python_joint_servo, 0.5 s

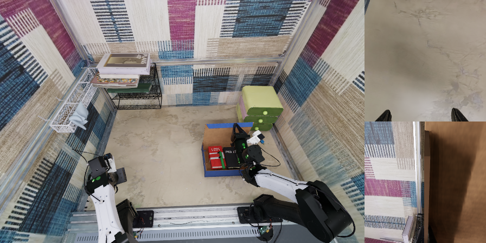R joints 25 68 19 60 23 85, 351 -220 261, 99 2 16, 16 0 -99, 2. L joints 31 45 34 -52 6 12, 178 388 104, 43 14 -89, 30 -95 0, 61. Camera -109 46 883, 63 0 -78, -3 -100 -3
right.servo_j([0.432, 1.187, 0.337, 1.044, 0.404, 1.488])
right.gripper.move(0.002)
left.servo_j([0.541, 0.783, 0.591, -0.901, 0.108, 0.205])
left.gripper.move(0.061)

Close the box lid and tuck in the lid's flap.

right.servo_j([0.440, 1.327, 0.241, 1.387, 0.404, 1.431])
right.gripper.move(0.000)
left.gripper.move(0.060)
